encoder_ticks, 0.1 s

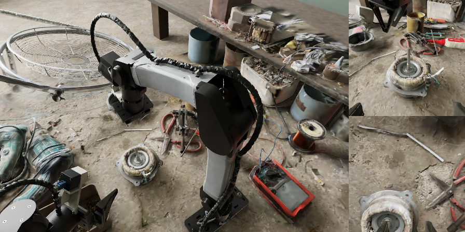R joints 14 94 83 -65 2 11, 337 -151 169, 23 1 -97, 5 -100 0, 38. L joints -29 40 12 10 31 10, 193 22 171, 45 -85 -27, -88 -47 -1, 93. Camera -117 3 702, 55 -38 -74, -57 -82 0
2210,3117,2987,1304,2076,2176,38,1717,2508,2185,2162,2406,2167,93

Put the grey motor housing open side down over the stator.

2161,3180,3036,1371,2094,2173,44,1717,2508,2185,2162,2406,2167,93
